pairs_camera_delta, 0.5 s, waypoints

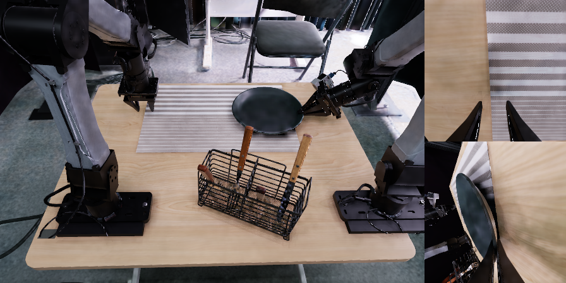R 266 -88 778, -75 35 56, 64 60 49, 6. L -201 -102 787, -1 58 81, 100 0 1, 40. Camera 552, 1 -67 -75

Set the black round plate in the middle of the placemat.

R: position x=-29 y=-41 z=-36 rotation rx=+0.5 ry=-1.7 rz=-1.3 grip=-6 | L: position x=+23 y=-26 z=-71 rotation rx=+5.0 ry=+3.2 rz=-0.3 grip=-1
